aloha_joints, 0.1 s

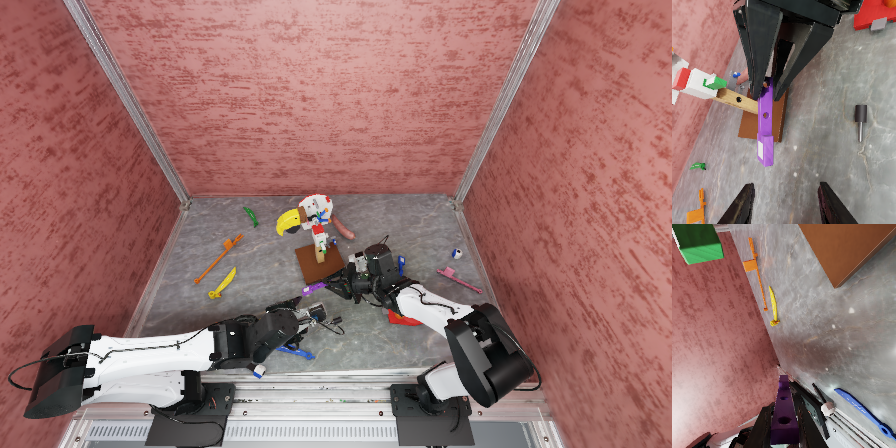R joints 27 82 38 9 -44 76, 268 -38 149, 21 88 -43, -29 -37 -88, 15. L joints -70 69 36 -9 -35 21, 192 31 155, 73 -40 -55, -68 -40 -62, 42. Camera -124 -60 889, 64 0 -77, 0 -100 0
[-1.224, 1.197, 0.635, -0.164, -0.603, 0.360, 0.47, 0.471, 1.429, 0.655, 0.158, -0.770, 1.335, 0.16]

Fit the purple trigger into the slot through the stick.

[-1.137, 1.145, 0.621, -0.180, -0.383, 0.388, 0.47, 0.535, 1.356, 0.548, 0.316, -0.645, 1.385, 0.00]
